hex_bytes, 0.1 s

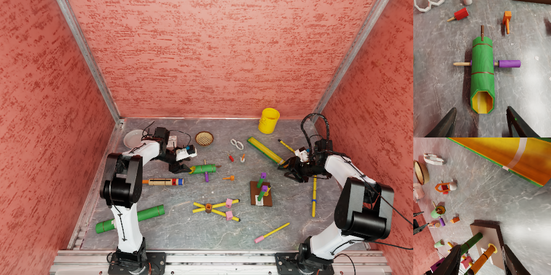R 344 785 452, -57 76 31, 69 65 -32, 44. L -78 817 502, 69 72 8, 10 1 -99, 58. Camera 883, 1 77 63, 100 -1 0

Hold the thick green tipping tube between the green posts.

8367EF8218008157218617FF805801800800800600
